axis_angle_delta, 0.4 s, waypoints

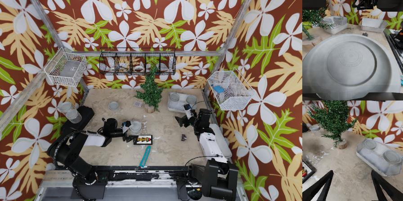R 348 -263 178, 77 46 -45, 53 -85 4, 88. L 272 54 83, 26 -89 -37, -96 -29 3, 75. Camera -119 -57 906, 63 0 -78, -1 -100 0

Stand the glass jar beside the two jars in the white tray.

right position: -9.1 5.9 1.8; rotation: 0.04 0.08 1.00 32.4; gripper: 9.0
left position: -3.6 -3.3 3.1; rotation: -0.04 -0.10 -0.99 11.3; gripper: 6.0
